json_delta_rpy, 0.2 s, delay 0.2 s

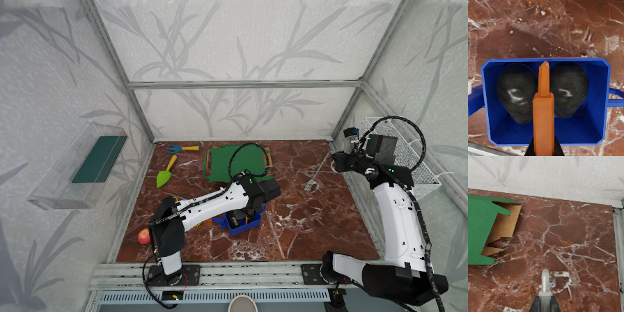R 336 -321 323, 79 14 -60, 17 -99 -1, 9. L 203 27 154, 28 10 -95, 35 -94 0, 12. Camera -133 63 882, 65 0 -76, -1 -100 -1

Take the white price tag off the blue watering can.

{"right": {"position": {"x": 13.6, "y": -9.6, "z": -23.4}, "rotation": {"roll": 0.1, "pitch": 1.4, "yaw": -2.2}, "grip": 0.00}, "left": {"position": {"x": -2.2, "y": 2.6, "z": 3.1}, "rotation": {"roll": -0.1, "pitch": 0.1, "yaw": -4.1}, "grip": 0.00}}
